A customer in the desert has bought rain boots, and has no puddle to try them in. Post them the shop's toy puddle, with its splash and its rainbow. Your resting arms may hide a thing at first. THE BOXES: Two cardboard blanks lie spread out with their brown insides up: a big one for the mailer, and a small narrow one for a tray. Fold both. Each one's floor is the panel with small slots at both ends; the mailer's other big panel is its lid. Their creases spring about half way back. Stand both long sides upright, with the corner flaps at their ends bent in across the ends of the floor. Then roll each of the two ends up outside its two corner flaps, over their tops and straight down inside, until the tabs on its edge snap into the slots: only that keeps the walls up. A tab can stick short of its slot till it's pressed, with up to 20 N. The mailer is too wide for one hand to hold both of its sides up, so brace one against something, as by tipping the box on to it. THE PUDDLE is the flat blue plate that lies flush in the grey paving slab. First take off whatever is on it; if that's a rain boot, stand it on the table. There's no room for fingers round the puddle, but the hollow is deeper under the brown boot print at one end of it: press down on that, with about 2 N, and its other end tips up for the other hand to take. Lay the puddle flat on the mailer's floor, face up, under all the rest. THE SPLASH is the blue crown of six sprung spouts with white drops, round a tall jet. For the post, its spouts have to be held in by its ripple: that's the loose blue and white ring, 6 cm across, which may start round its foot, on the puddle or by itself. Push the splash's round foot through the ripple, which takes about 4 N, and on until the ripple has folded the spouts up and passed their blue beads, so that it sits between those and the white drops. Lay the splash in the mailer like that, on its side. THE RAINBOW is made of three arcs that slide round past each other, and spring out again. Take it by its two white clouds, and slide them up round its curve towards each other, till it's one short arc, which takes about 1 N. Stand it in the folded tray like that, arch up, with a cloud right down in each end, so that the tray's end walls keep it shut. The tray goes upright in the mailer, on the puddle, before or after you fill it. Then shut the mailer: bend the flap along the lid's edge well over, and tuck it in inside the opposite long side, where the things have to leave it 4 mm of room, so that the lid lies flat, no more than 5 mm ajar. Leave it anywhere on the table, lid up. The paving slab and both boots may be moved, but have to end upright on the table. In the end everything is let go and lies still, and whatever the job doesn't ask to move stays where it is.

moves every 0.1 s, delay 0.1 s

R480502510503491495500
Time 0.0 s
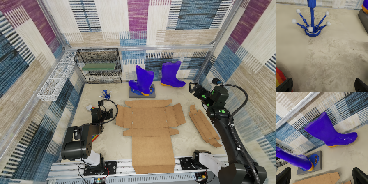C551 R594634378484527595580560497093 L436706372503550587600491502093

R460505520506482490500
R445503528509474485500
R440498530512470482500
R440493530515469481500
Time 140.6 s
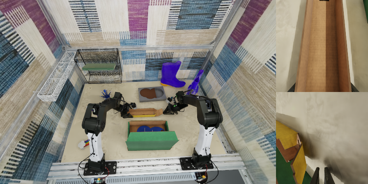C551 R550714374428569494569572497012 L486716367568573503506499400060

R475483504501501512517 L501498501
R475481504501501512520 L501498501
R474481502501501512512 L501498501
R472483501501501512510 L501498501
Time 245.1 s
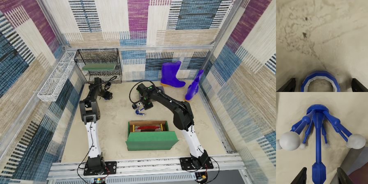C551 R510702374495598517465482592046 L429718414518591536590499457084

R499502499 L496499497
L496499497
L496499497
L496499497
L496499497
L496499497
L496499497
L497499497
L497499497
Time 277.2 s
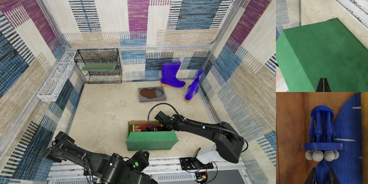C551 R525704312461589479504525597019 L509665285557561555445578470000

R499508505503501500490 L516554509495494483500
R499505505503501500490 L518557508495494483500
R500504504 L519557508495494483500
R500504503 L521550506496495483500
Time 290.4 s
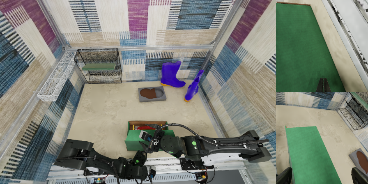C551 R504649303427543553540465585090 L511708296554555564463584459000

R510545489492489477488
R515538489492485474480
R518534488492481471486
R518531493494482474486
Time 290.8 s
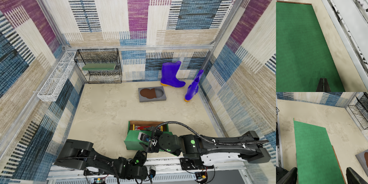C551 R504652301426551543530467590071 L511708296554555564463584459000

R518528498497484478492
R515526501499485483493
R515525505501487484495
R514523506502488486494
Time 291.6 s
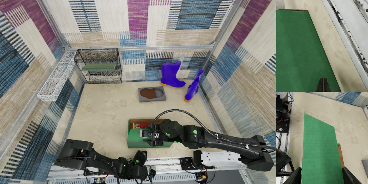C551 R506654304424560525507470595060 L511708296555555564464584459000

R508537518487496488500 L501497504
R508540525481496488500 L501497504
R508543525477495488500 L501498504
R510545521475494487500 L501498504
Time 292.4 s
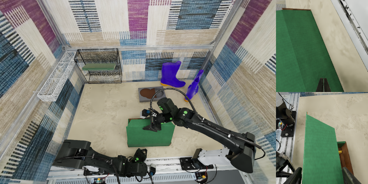C551 R505657323422563501506506600060 L511707298554555564465584458000

R512556501474492487500 L499506501
R512554495477492487500 L497507500501502502500
R512552491480492488500 L496508500501502503500
R512550488482491488500 L495509500501502503500
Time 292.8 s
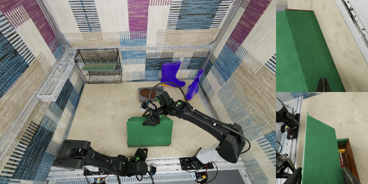C551 R505662331422561487505527596060 L512706299555554564466584458000

R512549486483491488500 L495509500501502503500
R512549485483491488500 L495508501501501503500
R513548484484492488500 L496508501500501503500
R514548484484492488500 L496508501
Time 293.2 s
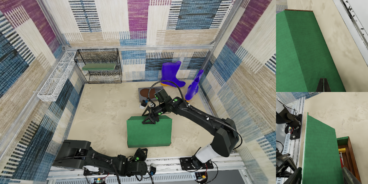C551 R505664334422560481504535594060 L511706299555554564465584459000

R514546483486492488500 L496508501
R514545481488493488500 L496507500
R514542480490493488500 L496507500
R514540480492493489500 L496507500
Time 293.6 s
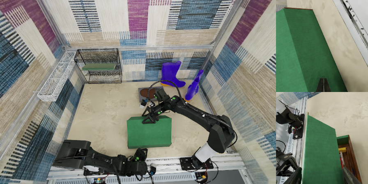C551 R505666335423559476503540591060 L511706299555554563465584458000

R514540481492494488500 L496507500
R514540481492494488500 L496507500
R514540482492494488500 L496507500
R514539482492494488500 L496507500
R513539482492494488500 L496506500
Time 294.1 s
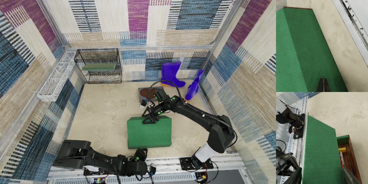C551 R505667334423559475502541591060 L511707299555554563465584459000

R513539482493494488500 L498505501
R513539483493494489500 L499503501
R513539483493495489500
R513539483493495488500
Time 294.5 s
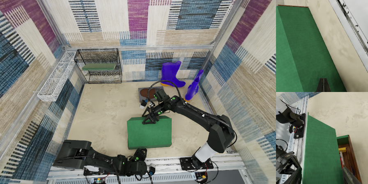C551 R505667334423559475501541591060 L510708299554555563463583459000

R513539483493495488500
R513538484493495488500
R513538484493495488500
R513538484493495488500
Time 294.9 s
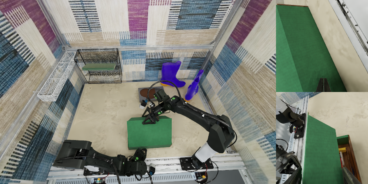C551 R505667334423558475501541591060 L510708299554555563463583459000

R513538484493495488500
R513538484493495488500
R513538484493495488500
R513538484493495488500
R500500500500500500500
hold
R501502499
R501503499
R501503499
R501503499
R501503499
R501503499
R501503499
R501503499
R501502499
R501503499
R501502499
R501502499
R501503499
R501502499
R501502499
R501503499
R501502499
R501502499
R501503499
R501502500
R500501500
R500500500500500500500
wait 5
R499505500 L502499502
R499511501 L503498504500498500500
R499517501 L505496505
R499523501499500500500 L508494505500498499500
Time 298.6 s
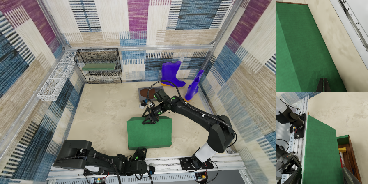C551 R505667334423558475502542591060 L510709300553556564462583459000

R499528500498499500500 L507494505501498498500
R499532500496498499500 L506496505501498498500
R499534501493497499500 L504496505501498498500
R498536501491496498500 L504494505501497497500
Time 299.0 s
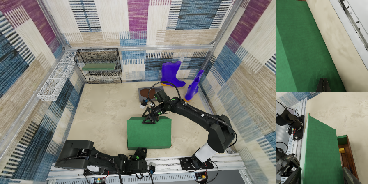C551 R505669336421557476504544590061 L510710300552557563462582458000

R498534499491496498500 L503493506501497497500
R498532496492495498500 L503493506502497498500
R499531493493495498500 L503493506502497498500
R499531493493495498500 L503492507502497497500
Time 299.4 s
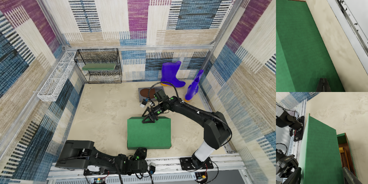C551 R505673339421555472505551586062 L511710300553557563462582457000

R499532492493495498500 L502492507502496497500
R500533492493494498500 L502492507503496497500
R500531491494494498500 L502492508503496498500
R500528491496494498500 L502491508503495497500
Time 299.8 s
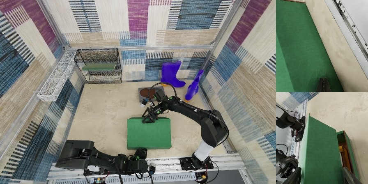C551 R505675340421553469505556582062 L511710300554558561461581457000

R500525490498494498500 L501491509504495497500
R500523490499494498500 L501491509504495497500
R500523490499494498500 L501491509504495497500
R500523490499494498500 L501491509504495497500
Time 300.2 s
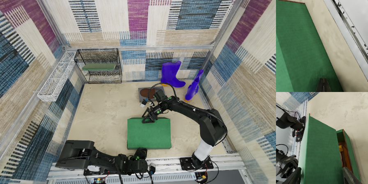C551 R505676340421552469505557582062 L511711299554558561461581457000

R500523490499494498500 L501491509504495498500
R500523490499494498500 L501491509504495498500
R500523490499494498500 L501491509504495498500
R500523490499494498500 L501491509504495498500
R500523490499494498500 L501491509504495497500
R500523490499494498500 L501491509504495497500
R500523489499494498500 L501491508503495497500
R499523489499494498500 L501491508503496497500
R500500500500500500500 L500500500500500500500
hold
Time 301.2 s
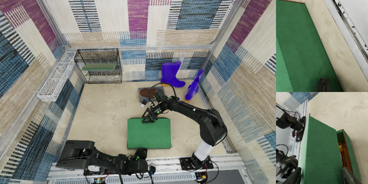C551 R505676340421552469506557582062 L511711300553558561461581457000

hold
R499502497
R499502497
R499502497
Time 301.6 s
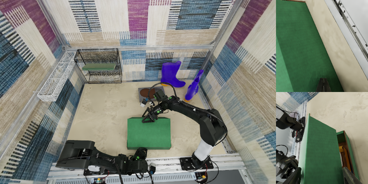C551 R505676341420552469506557582062 L511711300553558562461582457000

R499502497
R499502497 L500500500
R499502497
R499501497
R499502498
R500501498
R500501498
R500502498
R499501498
R499501498
R500501498
R500501498
R499501498
R499502498
R499501498
R500502498
R500501498
R500500500
R500500500500500500500
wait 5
R500500500500500500514
R500500500500500500511
R503498505503496496512
R506496509506493492505
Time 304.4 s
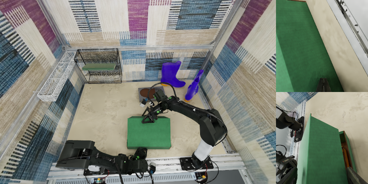C551 R505676341421554470506555583074 L511710300553558562462582457000

R507491509511492490508 L500501498
R508492505514492490505 L500501498
R510496497515495491506 L500501498
R508497496517497493500 L500501498
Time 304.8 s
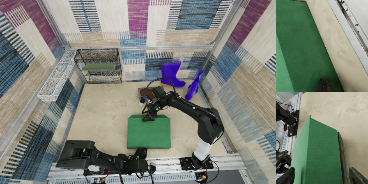C551 R505674342429565473503541591083 L511710300553558562462582457000

R507493498520499497500 L500501498
R505488500523500499500 L500501498
R503487502524501501500 L500501498
R501487504524502501500
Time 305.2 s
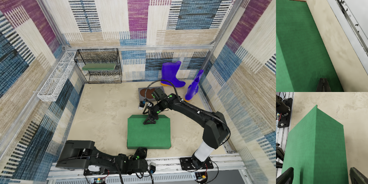C551 R506674339432572483502525597085 L511710300553558562462582457000

R502493505523502502500
R502497507521502502500
R502499508518502502500
R500496510513502502500
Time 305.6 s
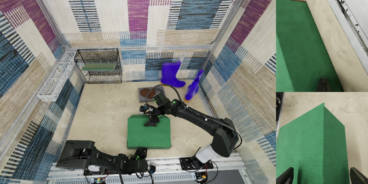C551 R507674336433574498502504600085 L511710300553558562462582457000

R499493510508502503500
R499491508505502503500
R499491506503501503500
R500492505502501503500
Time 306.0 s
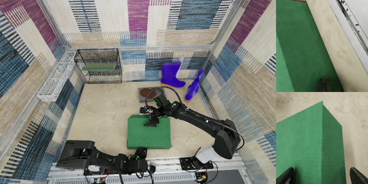C551 R507675337433574504502497600085 L511710300553558562462582457000

R500492504502501503500
R500492504502501503500
R500492504502501503500
R500492504502501503500
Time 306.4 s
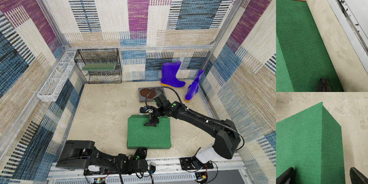C551 R507675338433574504502496600085 L511710300553558562462582457000

R500492504501501503500
R500492503501501503500
R501492503501501503500
R501492503
R501492503
R501492503
R501492503
R501493502
R500496501
hold
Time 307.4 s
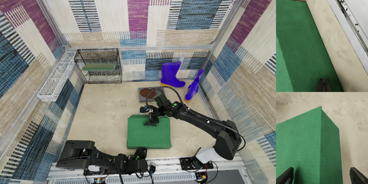C551 R507673338431572506502494600085 L511710300553558562462582457000

hold
hold
R501502498497500500500 L500495500
R501504496495501500500 L499489500501501500500
R501505493493501500495 L499487500501502499500
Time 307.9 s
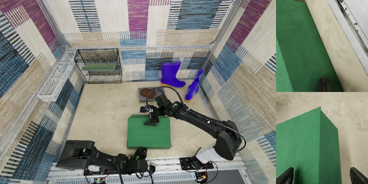C551 R507673338431572506503494600085 L510710300552558562461581457000

R501507492491501500495 L500486500502502497500
R501507491490501500492 L500489500502502498500
R501508491489501500495 L498492500502502499500
R501506492488501500493 L498493503
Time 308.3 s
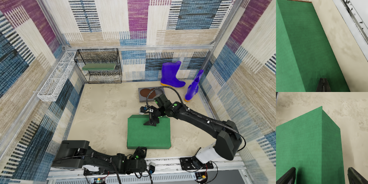C551 R507674337430572504503498600077 L510707300555556562463583458000

R501505493486501499495 L499493505
R500504493484500499492 L499498507
R499503493484500499494 L499503508
R498501493484500500493 L499502507
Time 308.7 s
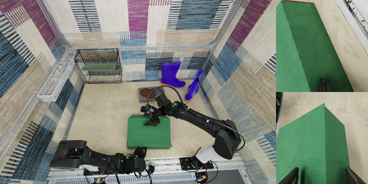C551 R508674337431572497504508600067 L510706301556555561462583460000

R498501489483499500495 L499501506
R498503487481499500491 L500499505
R498505485480499499493 L500499505
R499506482477498499488 L500499505
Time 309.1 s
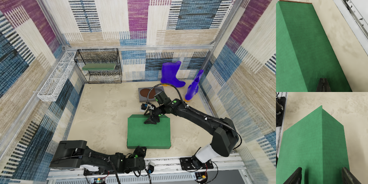C551 R508673338429570493506516599057 L510707301557556561461583460000

R498506479474498499491 L500499505
R498508475472497499485 L500499506
R498510471472496499489 L500498506
R498512469472496499494 L499498506
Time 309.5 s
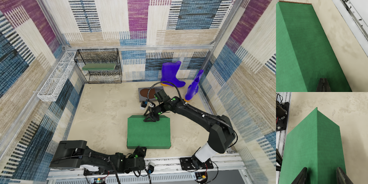C551 R507673339428568487507525596042 L510707301557556560461583460000

R499511471475496498500 L499498506
R499510472478496497500 L499498507
R499508473481496497500 L499498507502498499500
R500507474482496497500 L499498507502497499500
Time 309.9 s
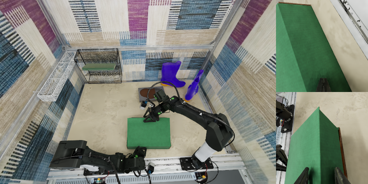C551 R507674338428566481506533594039 L510707301557556560460583460000

R500507474483496497500 L499498507502497499500
R500507474483496497500 L499497507501497499500
R500507474483496497500 L499497507501497499500
R500507474483496497500 L499497507501497499500
R500508474483496497500 L499497507501497499500
R500507474483496497500 L499498507501497499500
R500507474483496497500 L499498507501497499500
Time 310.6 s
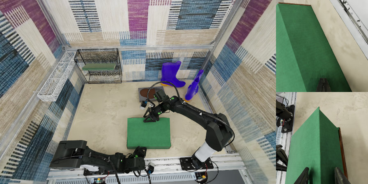C551 R507674338428566481506533594039 L510707301557556559460583460000

R500508474483496497500 L499497507502497499500
R500508475483496497500 L499497507502497499500
R500508475483496497500 L499497507502497499500
R500508475483496497500 L499497507502497499500
R500508475483496497500 L499497507502497499500
R500500500500500500500 L500500500500500500500
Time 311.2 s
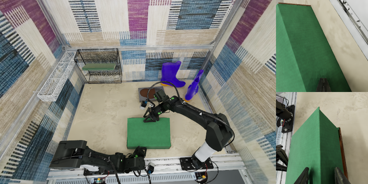C551 R507674338427566480506535594039 L510707301557556559460583460000

R500500500500500500500
hold
hold
hold
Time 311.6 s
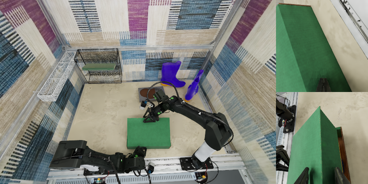C551 R507674338428566479506536593039 L510707301557556559460583460000

hold
L500500500
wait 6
R500500500
R499500500
hold
hold
hold
hold
hold
R500501499497500500495
R500501499494500500495
R499501498492500500493
R499502498490500500494
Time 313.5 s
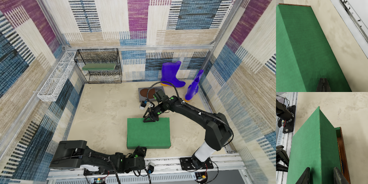C551 R506674338427566479506536593034 L510707301557556560460583460000

R498502498489500500492
R498504499488500500494
R498509502486499501500
R499513505485499501500
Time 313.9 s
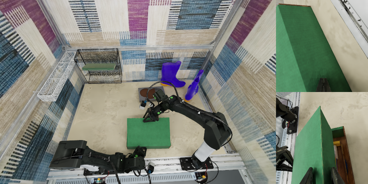C551 R506674338428564475506542590028 L510707301557556560460583460000

R499517507483499501500
R499517506483499501500
R499517505484499501500
R499516504484499501500
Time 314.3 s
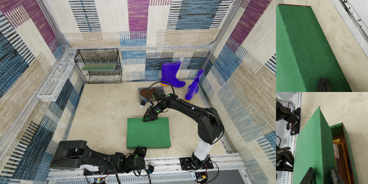C551 R506679341428561468507553584027 L510707301557556560460583460000

R500516503485499501500
R500516502485499502500
R500512501488499502500
R500511499489498502500
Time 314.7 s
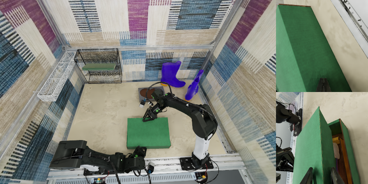C551 R506683343427557461508562578027 L510707301557556560460583460000

R501510498490498501500
R501511497490498501500
R502512497490498501500
R502513496490498501500
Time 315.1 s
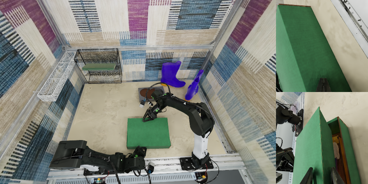C551 R506686344427554458507567574027 L510707301557556560460583460000

R502511495492498501500
R502508495493499500500
R502507495494499500500
R502507495494499500500
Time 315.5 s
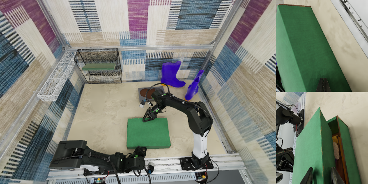C551 R506687344427552457507569572027 L510707301557556560460583460000

R502507495494499500500
R502507494494499500500
R502507494494499500500
R502507494494499500500
R502507495494499500500
R502506494494499500500
R502506494494499500500
R502506494495499500500
R502506494495499500500
R502500498502496499506
R502495502510493499506
R501494505517491498513
